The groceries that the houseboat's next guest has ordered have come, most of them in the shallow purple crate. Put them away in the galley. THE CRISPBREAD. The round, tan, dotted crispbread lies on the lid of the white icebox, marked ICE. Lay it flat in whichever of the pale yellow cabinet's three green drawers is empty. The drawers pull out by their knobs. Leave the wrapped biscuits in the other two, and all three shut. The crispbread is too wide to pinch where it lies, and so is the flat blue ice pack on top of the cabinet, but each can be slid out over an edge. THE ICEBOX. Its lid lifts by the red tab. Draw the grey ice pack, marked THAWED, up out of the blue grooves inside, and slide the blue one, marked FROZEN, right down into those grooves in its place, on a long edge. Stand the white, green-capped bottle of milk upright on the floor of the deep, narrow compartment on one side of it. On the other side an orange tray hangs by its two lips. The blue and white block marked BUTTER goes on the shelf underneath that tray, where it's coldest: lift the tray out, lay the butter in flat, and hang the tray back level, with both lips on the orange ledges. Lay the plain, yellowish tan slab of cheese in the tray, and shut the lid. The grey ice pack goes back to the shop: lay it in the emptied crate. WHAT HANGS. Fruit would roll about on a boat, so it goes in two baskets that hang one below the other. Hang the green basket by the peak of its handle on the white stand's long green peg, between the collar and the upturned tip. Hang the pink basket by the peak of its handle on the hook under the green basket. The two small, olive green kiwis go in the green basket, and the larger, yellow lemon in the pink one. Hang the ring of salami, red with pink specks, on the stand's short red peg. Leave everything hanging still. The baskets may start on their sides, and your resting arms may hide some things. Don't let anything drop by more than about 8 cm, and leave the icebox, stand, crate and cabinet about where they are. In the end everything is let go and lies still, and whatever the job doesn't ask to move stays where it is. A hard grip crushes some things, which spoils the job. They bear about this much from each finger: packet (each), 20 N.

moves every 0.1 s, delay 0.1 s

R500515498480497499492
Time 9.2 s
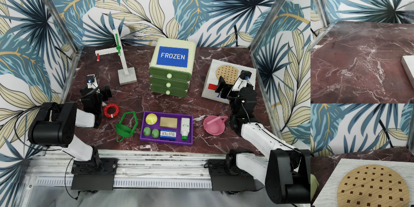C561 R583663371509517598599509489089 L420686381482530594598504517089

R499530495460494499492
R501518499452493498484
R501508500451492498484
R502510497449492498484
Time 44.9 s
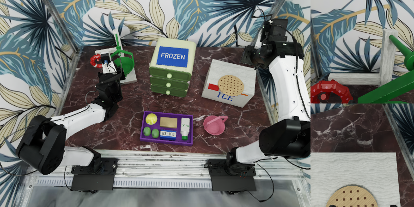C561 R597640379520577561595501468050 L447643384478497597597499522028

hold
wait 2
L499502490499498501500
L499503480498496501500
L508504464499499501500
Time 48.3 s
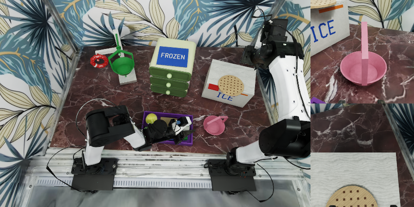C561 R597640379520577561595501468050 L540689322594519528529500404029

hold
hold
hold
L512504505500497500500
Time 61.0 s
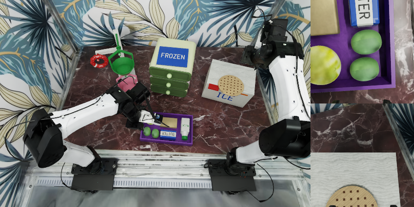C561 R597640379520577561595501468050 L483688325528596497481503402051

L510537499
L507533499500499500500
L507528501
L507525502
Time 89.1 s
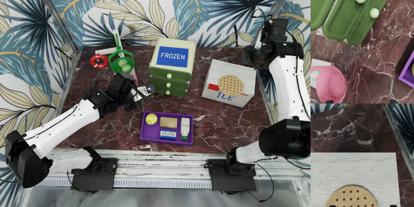C561 R597640379520577561595501468050 L479667351533579552524546415051

L513520476488538522500
L512521475488538522500
L511521474488538522500
L512521472487539521500
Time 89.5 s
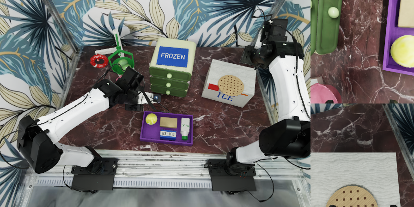C561 R597640379520577561595501468050 L482673347528591532485537408051

L510520472487538522500
L510519473487538521500
L510519473486537522500
L508518475487534520500
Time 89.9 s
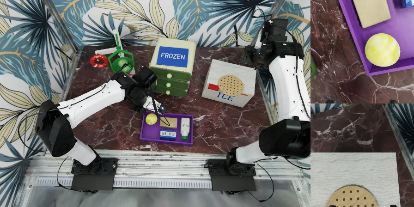C561 R597640379520577561595501468050 L487679343516598513448520417051

L507516477488530518500
L504512481491522514500
L503509484493516511500
L500505488496510507500
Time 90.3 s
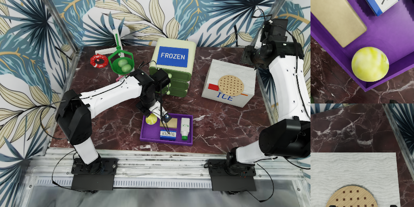C561 R597640379520577561595501468050 L492683340506600504429507430051

L497503489497507505500
L495501491497505504500
L495501491497504504500
L496501491497503503500
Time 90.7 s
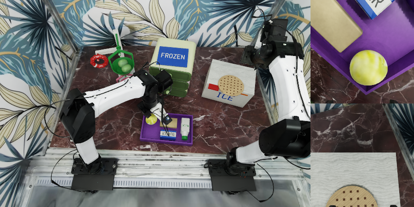C561 R597640379520577561595501468050 L492684339503600502425504433051

L496502491498503503500
L497502492498502503500
L497502494498501502500
L497502497
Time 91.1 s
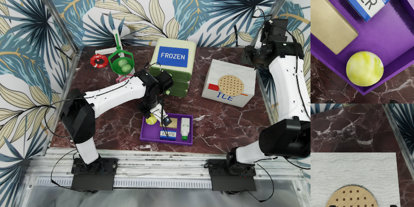C561 R597640379520577561595501468050 L492684337501600501424502435051

L498502499
hold
hold
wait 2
L503513503501500498516
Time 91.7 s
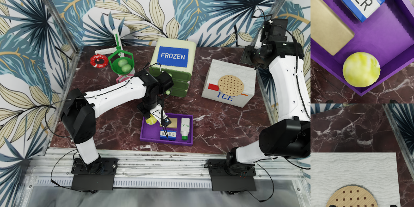C561 R597640379520577561595501468050 L491684337501600500424501435051

L507526506502500497516
L507534505502500497510
L507534505502500497500
L507527505503500497500
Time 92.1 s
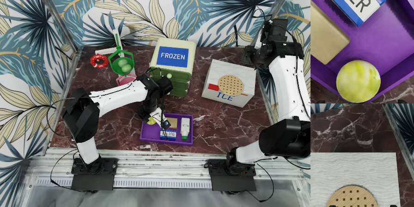C561 R597640379520577561595501468050 L491693336499600499424499435067

L507522506503500497500
L507519506503500497500
L505520506502500497500
L503518503501500498500
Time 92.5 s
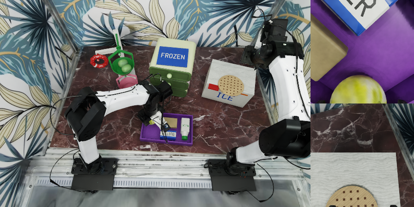C561 R597640379520577561595501468050 L491700336500600500424500435067

L502516502501500499500
L502510502
L502505502
L502502503
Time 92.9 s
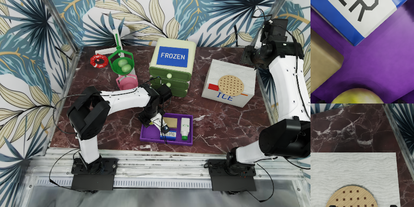C561 R597640379520577561595501468050 L491704336500600499424499435067

L502501503
L502501502
L501501502
L501501502
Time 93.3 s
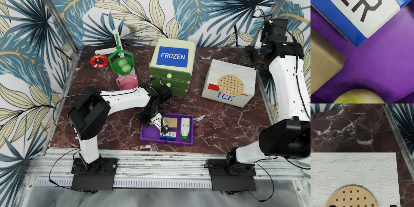C561 R597640379520577561595501468050 L492704336500600500424500435067

hold
hold
hold
hold
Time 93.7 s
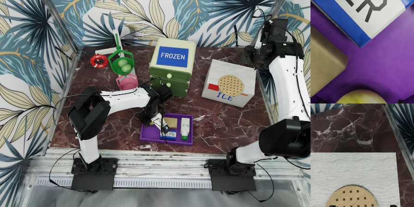C561 R597640379520577561595501468050 L492704337501600500424501435067

hold
L499500500500500500495
L499500500500500500495
L499500500500500500494
L500500500500500500494
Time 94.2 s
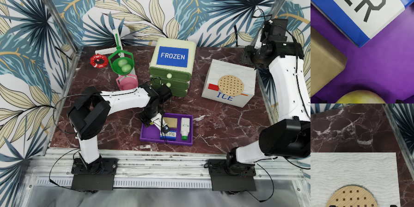C561 R597640379520577561595501468050 L492704337501600500424501435062

L500500500500500500494
L500500500500500501494
L499500499500500501495
L500500499500500501495
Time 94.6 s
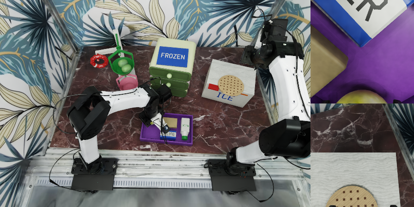C561 R597640379520577561595501468050 L492704337501600500424501435058

L497485497498500502507
L494471494497499503500
L497459499500495498500
L503451506505490491500
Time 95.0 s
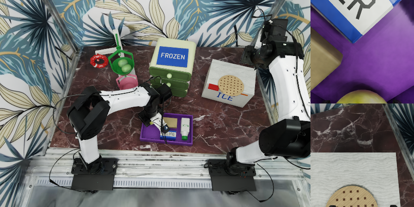C561 R597640379520577561595501468050 L491701336498600498424497435057

L504454511509484484500
L505460515511480480500
L504472515511477477500
L503481515510476477500
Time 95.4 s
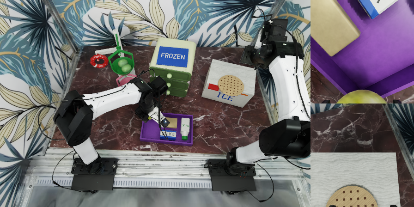C561 R597640379520577561595501468050 L489691339511599508435513425057

L504483516511474475500
L506480520513473472500
L507477521515472470500
L507475523516471469500
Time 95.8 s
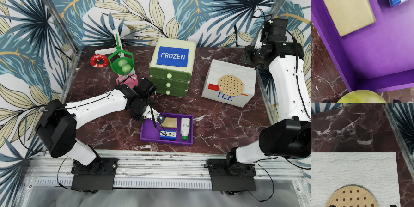C561 R597640379520577561595501468050 L484691341523595520459528413057

L507474524516471469500
L506473526517471469500
L504471528518470469500
L503470529518470469500
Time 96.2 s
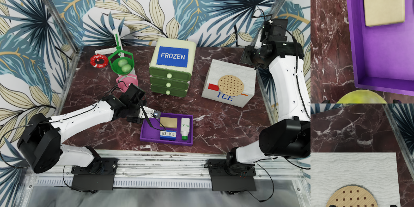C561 R597640379520577561595501468050 L482690342534588535486541410057

L502467530519469469500
L500465531520469468500
L499463531521469468500
L498462530521469467500
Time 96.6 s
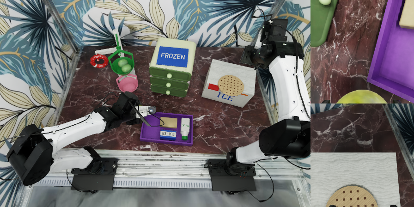C561 R597640379520577561595501468050 L478690346538574556523551417057

L498459529522469467500
L497458528522469466500
L497456526523469466500
L496455526523469465500
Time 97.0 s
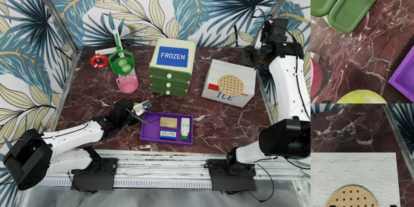C561 R597640379520577561595501468050 L474689350532560574554552434057

L494455524523468465500
L492458523523468465500
L490460520523468465500
L488461519523468465500
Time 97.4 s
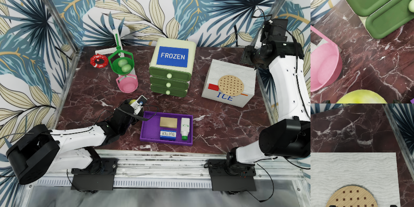C561 R597640379520577561595501468050 L471687354520544588578546459057

L487461518523469464500
L487462516522469464500
L486465514522469465500
L486468512521470466500
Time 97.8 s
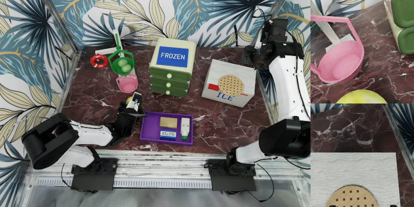C561 R597640379520577561595501468050 L467685357503530595594533487057

L488470512520472468500
L492469512520474469500
L498470511518480474500
L501474508515485479500
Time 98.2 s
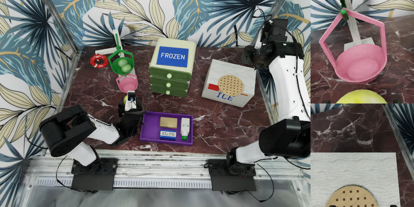C561 R597640379520577561595501468050 L464684360486522597598519510057

L501477505512490484500
L502479504510494487500
L503481503509496489500
L504482503508497490500
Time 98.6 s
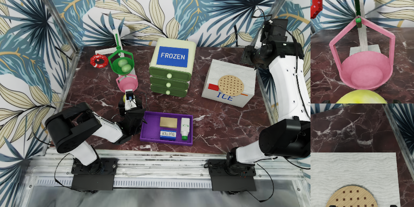C561 R597640379520577561595501468050 L463683361480518596598511519057

L504483503507497490500
L504483503507498490500
L504485502506498491500
L503488501505499494500
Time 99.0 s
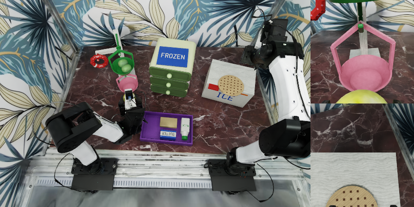C561 R597640379520577561595501468050 L464681362479516596598506521057

L502492500503499496500
L501494500
L500497500
hold
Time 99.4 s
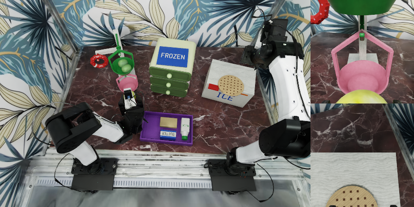C561 R597640379520577561595501468050 L464678362478513597598500522057

hold
L500502500
L500502500
L500502500
L500502500
L500502500
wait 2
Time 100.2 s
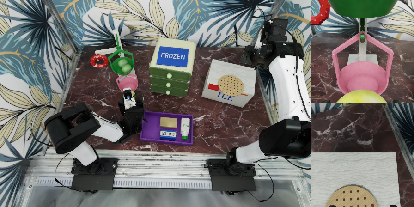C561 R597640379520577561595501468050 L464678362478513597598500522057

hold
hold
hold
L501499514500503500500
L501498528501505500500
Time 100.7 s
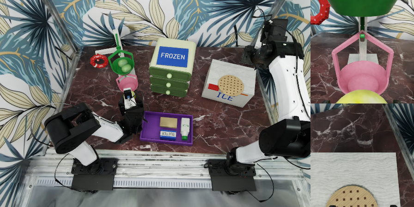C561 R597640379520577561595501468050 L465678362479514597598500521057

L497498540501504500500
L496500544501503501500
L497500538502503500500
L497499533502502500500
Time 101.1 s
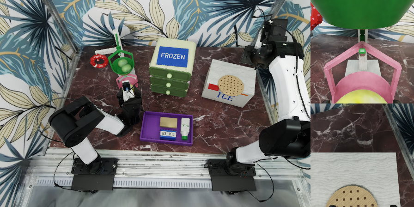C561 R597640379520577561595501468050 L462679374478514597598500522057

L498504523503502499500
L499507516503501499500
L500513510
L500513509
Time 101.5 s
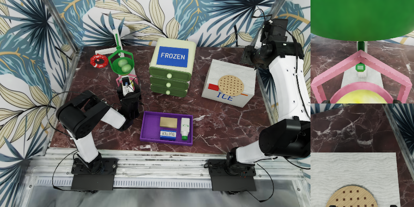C561 R597640379520577561595501468050 L461682380479514597598500522057

L499513509502501500500
L498513509501500500500
L499507506
L500502504
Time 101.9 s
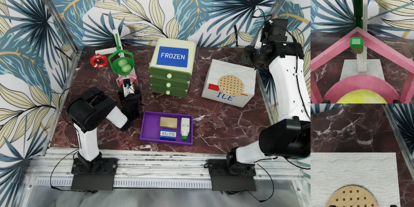C561 R597640379520577561595501468050 L461687381478515596598502522057

L500499503
L499499503
L499499503
L499500502
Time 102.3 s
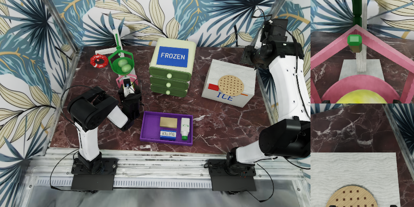C561 R597640379520577561595501468050 L461687382479514597598501522057

hold
hold
hold
hold
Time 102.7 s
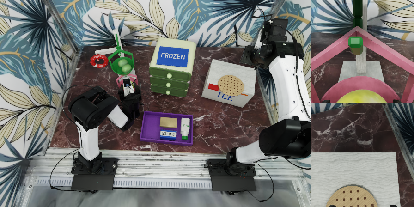C561 R597640379520577561595501468050 L461687382479513597598500521057

L500501500500500500514
L500501500500500500510
L500501500500500500505
L499504499
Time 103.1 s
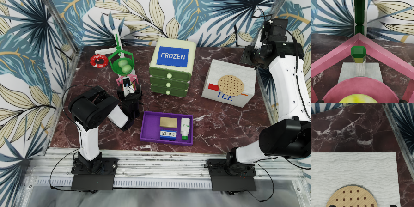C561 R597640379520577561595501468050 L461686383479512597598499521068

L499505499
L499504499
L499503499
L498503488497498502500
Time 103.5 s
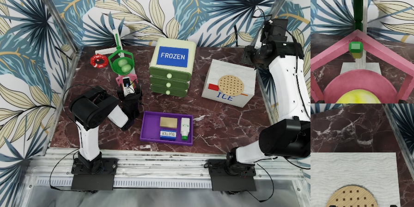C561 R597640379520577561595501468050 L461686383479512597598499522068

L498503477495496503500
L506499460493499505500
L516491448492502505500
L537480453490509504500
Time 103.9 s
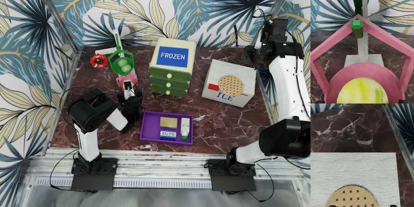C561 R597640379520577561595501468050 L462687376479516596598505520068

L550476463487513504500
L560471472485516504500
L565468476485518504500
L563469477486519503500
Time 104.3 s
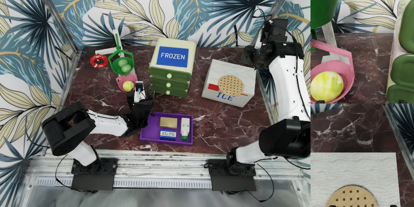C561 R597640379520577561595501468050 L484671365498523597600504501068

L562471477487519503500
L550475480489516502500
L542476483492513500500
L527484488494508499500
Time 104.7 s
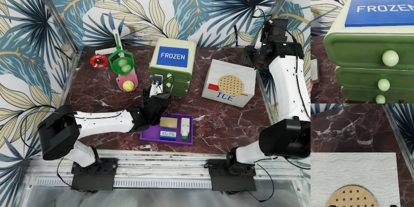C561 R597640379520577561595501468050 L503659360516531594598502482068

L520488491496506499500
L512495493497503499500
L507499494498502500500
L504500494
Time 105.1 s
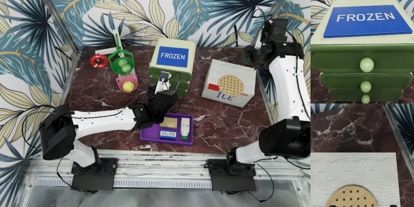C561 R597640379520577561595501468050 L507657359520533592598502478068

L504498495
L504498495
L504497495
L503497497
